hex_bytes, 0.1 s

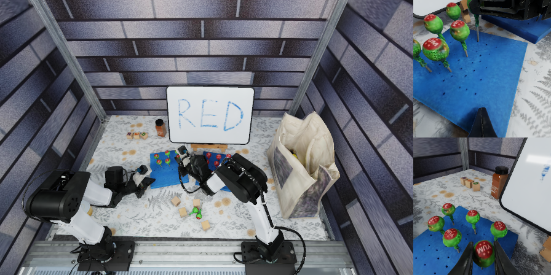R -136 787 528, -67 24 71, 73 -1 69, 25. L -255 843 435, 68 50 54, 60 5 -80, 0. Camera 873, 0 77 64, 100 0 0

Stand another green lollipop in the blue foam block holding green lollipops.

7DF7FC80F800800800FFF7FF8047FE800800800FFF
